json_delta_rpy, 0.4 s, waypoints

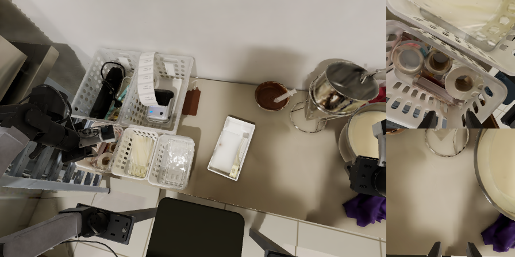R 272 -336 202, 41 0 -91, 0 -100 0, 26. L 213 354 117, 2 -8 -100, -88 -47 2, 31. Camera 140 -34 671, 33 16 -93, 20 -98 -10

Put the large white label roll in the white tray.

{"right": {"position": {"x": 1.3, "y": -0.3, "z": 1.5}, "rotation": {"roll": -0.2, "pitch": -0.2, "yaw": -0.1}, "grip": 0.29}, "left": {"position": {"x": 2.7, "y": 1.6, "z": -41.9}, "rotation": {"roll": 0.3, "pitch": -1.6, "yaw": -0.1}}}
